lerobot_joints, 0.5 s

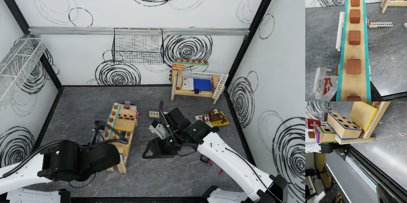R joints 39 70 67 -61 -38 28, 145 -55 233, -11 69 -72, 29 -67 -69, 56. L joints -75 68 77 -77 -40 -60, 160 113 283, 70 -13 -70, -15 -99 3, 32. Camera -131 -49 897, 64 -2 -77, -1 -100 1
{"right_j1.pos": 38.8, "right_j2.pos": 70.1, "right_j3.pos": 66.7, "right_j4.pos": -60.5, "right_j5.pos": -37.9, "right_j6.pos": 28.1, "right_grip.pos": 62, "left_j1.pos": -75.2, "left_j2.pos": 67.9, "left_j3.pos": 76.6, "left_j4.pos": -76.5, "left_j5.pos": -40.4, "left_j6.pos": -60.0, "left_grip.pos": 35}

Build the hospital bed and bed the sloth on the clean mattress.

{"right_j1.pos": 38.8, "right_j2.pos": 70.1, "right_j3.pos": 66.7, "right_j4.pos": -60.5, "right_j5.pos": -37.9, "right_j6.pos": 28.1, "right_grip.pos": 62, "left_j1.pos": -76.5, "left_j2.pos": 68.0, "left_j3.pos": 74.8, "left_j4.pos": -76.0, "left_j5.pos": -41.8, "left_j6.pos": -61.4, "left_grip.pos": 0}
